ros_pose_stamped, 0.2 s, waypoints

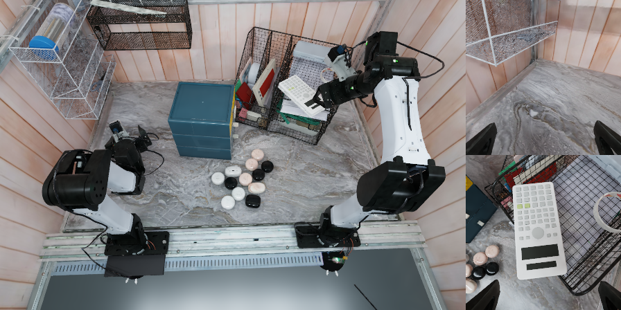R 358 -310 294, 56 25 -79, 40 -92 0, 97. L 364 372 118, 91 39 -16, 40 -91 4, 97. Camera -180 -6 844, 52 -1 -86, -3 -100 -1
right_pose: {position: {x: 0.3580, y: -0.3102, z: 0.2942}, orientation: {x: -0.926, y: -0.193, z: -0.319, w: 0.066}}
right_gripper: {position: 0.0970}
left_pose: {position: {x: 0.3640, y: 0.3717, z: 0.1182}, orientation: {x: -0.744, y: -0.168, z: -0.635, w: 0.120}}
left_gripper: {position: 0.0970}

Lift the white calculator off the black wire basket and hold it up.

right_pose: {position: {x: 0.3603, y: -0.2993, z: 0.2945}, orientation: {x: -0.924, y: -0.233, z: -0.293, w: 0.078}}
